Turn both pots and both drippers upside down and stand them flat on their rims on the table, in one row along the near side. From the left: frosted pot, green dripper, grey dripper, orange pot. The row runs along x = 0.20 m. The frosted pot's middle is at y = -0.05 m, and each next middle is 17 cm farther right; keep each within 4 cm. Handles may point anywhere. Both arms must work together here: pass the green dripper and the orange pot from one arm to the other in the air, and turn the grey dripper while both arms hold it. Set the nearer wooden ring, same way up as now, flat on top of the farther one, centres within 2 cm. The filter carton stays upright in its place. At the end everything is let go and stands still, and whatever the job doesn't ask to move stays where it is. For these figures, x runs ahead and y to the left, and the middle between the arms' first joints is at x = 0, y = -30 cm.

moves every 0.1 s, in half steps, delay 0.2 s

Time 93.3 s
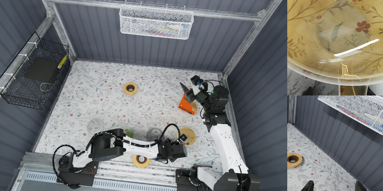C557 R555653375447512584577467554051 L554736314546581536561500421060

L469384472502502487500
L432378464499508494500
L407388458496514498500
L375426459492520507500
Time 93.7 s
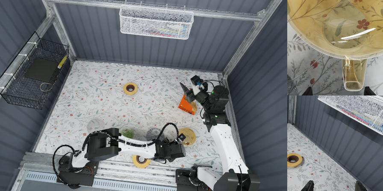C557 R555653375447512584577467554051 L550730313546581536561500421061

L359454456491524512500
L353478453490528515500
L354486452488530514500
L365494455488530512500
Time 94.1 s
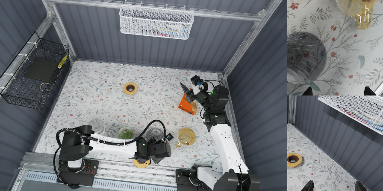C557 R555653375447512584577467554051 L529720308543585529557499418061

L375500456488528512500
L404502465491524508500
L429504471494522506500
L464498480496516500500
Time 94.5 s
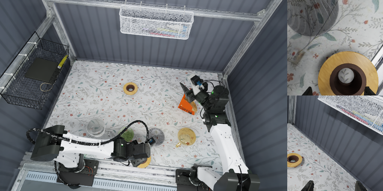C557 R555653375447512584577467554051 L505722302538591518548497412061

L486494485499512498500
L501488490501510495500
L505488492501508495500
L506488494501508495500
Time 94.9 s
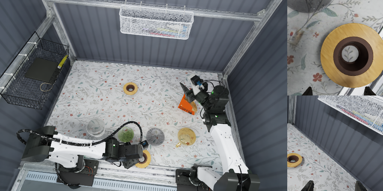C557 R555653375447512584577467554051 L498723300535593513544496410061

L506486494503508493500
L506488494503506493500
L504492495501504495500
L504496500
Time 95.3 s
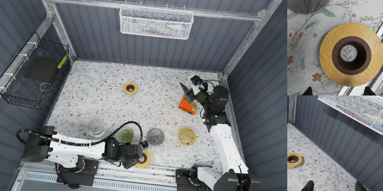C557 R555653375447512584577467554051 L498722299536592513542496409061

L504498502
L505498501
L504498502
hold
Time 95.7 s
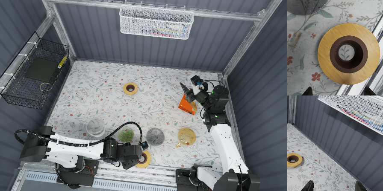C557 R555653375447512584577467554051 L498722299537592512540496409061

hold
hold
hold
hold
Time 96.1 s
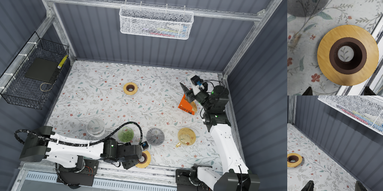C557 R555653375447512584577467554051 L498722299538592512540496409061

L509508511500500500495
L518514522500500500495
L529530536
L536546544
L536552532
L536548518
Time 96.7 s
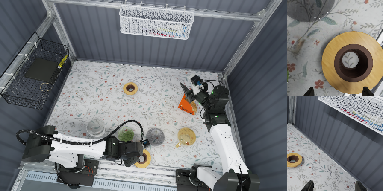C557 R555653375447512584577467554051 L500724302538591513541496409057

L530538507
L522534505
L515522505
L509516504
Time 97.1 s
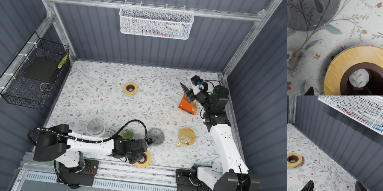C557 R555653375447512584577467554051 L504731306538592513540496409057

L505510501
L501512502
L498512501
L498514501
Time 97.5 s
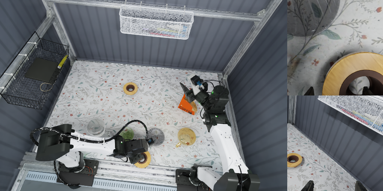C557 R555653375447512584577467554051 L506731306540591513540496408057

L498512501
L500506500
hold
hold
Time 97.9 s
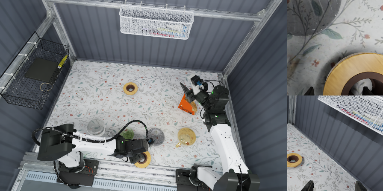C557 R555653375447512584577467554051 L506733306538591513540496408057

hold
L500500500500500500460
L500500500500500500460
L500500500500500500461
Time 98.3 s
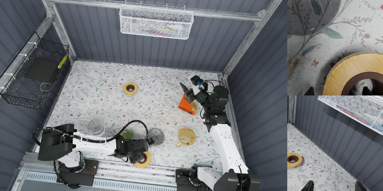C557 R555653375447512584577467554051 L506733306538592513540496408048

L500500500501500502470
L500500500501500502470
L500500500501500502470
L502478499
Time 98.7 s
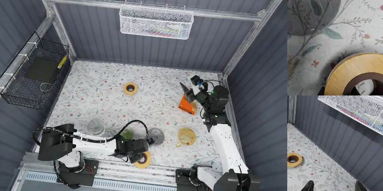C557 R555653375447512584577467554051 L506733306538591513540496408031

L503456498
L503414498
L507376500
L507360531500490493490
L500366558501480495490
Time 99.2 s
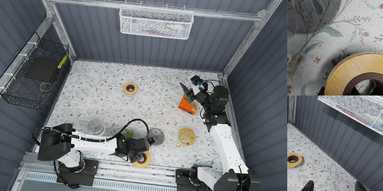C557 R555653375447512584577467554051 L506728306535593512540497408031

L486404604501466502490
L475432629499460505490
L467454646499456505490
L463466648499456505490
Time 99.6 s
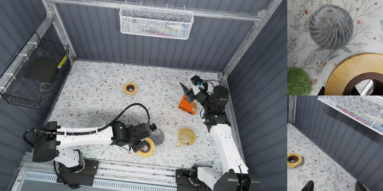C557 R555653375447512584577467554051 L508709318538591518551495414031

L464472646499458503490
L468470648500458500490
L467478651502456499490
L465486652502456499490
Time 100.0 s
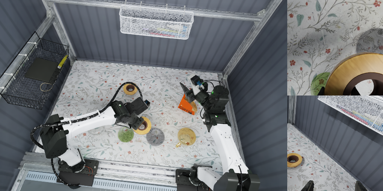C557 R555653375447512584577467554051 L502706344529592526573497432031

L462498649502456499490
L459506649501454497490
L453516647502452496490
L449522648505450497490
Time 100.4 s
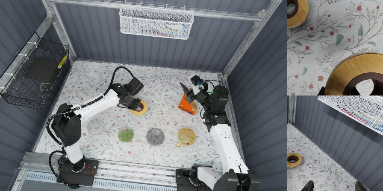C557 R555653375447512584577467554051 L495707370521593532587497451031

L445526638506454499490
L446528631508456498490
L454518602508464498490
L465508582510470497490
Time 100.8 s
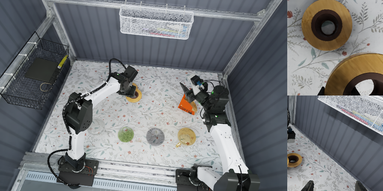C557 R555653375447512584577467554051 L486714392512593534596497474030

L483492550510480497490
L498480532511488496490
L504476519510492497490
L504476519510494497490
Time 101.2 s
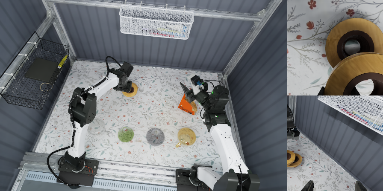C557 R555653375447512584577467554051 L480720403507593535599497486030

L503476517510494497490
L503476517510494497490
L502478515508496498490
L502482511506496499490
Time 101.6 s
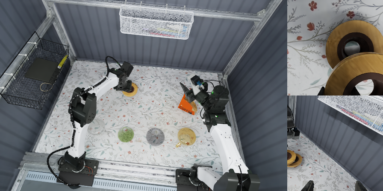C557 R555653375447512584577467554051 L480719403508593536599497487030

L501488506
L501494502
hold
hold
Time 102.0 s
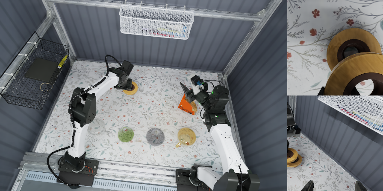C557 R555653375447512584577467554051 L480717405508592539599496489030

hold
L500500504
L500502512
L500506523
L500516531
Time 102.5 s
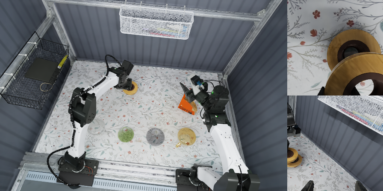C557 R555653375447512584577467554051 L480716406508592540599496490030

L495532534491502505490
L488542531488502507490
L489556521488504507490
L489564509489504504490
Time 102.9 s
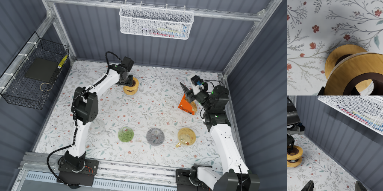C557 R555653375447512584577467554051 L482715412509590543599495491030

L492562498489506504490
L495556496492506502490
L497548495494506501490
L496546493492504502490
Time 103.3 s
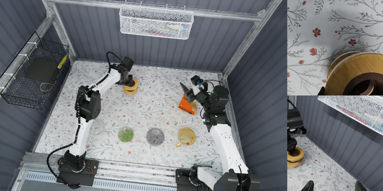C557 R555653375447512584577467554051 L481720415507591541600496491030

L495540491492504502490
L495538491492504502490
L495536491492504502490
L494536490492504502490
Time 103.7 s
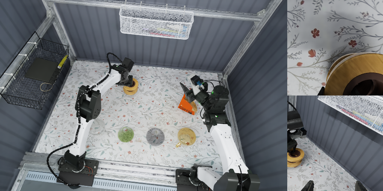C557 R555653375447512584577467554051 L481722416507591541600496491030

L494538490492504502490
L494534490492504502490
L496524493494504501490
L500510496
